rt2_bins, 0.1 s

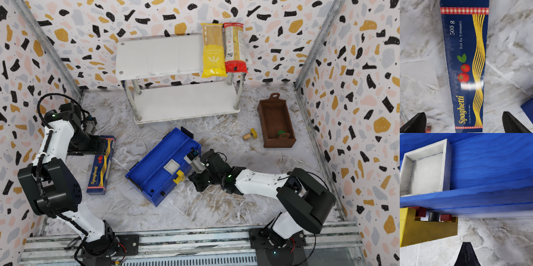R 228 5 56, 27 66 -70, 69 -64 -34, 0. L 332 388 110, 7 0 -100, -4 -100 0, 84. Camera -121 -12 949, 53 -3 -85, -5 -100 0

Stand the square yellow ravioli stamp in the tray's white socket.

0 131 119 129 118 127 139 255 128 128 120 128 128 128 25
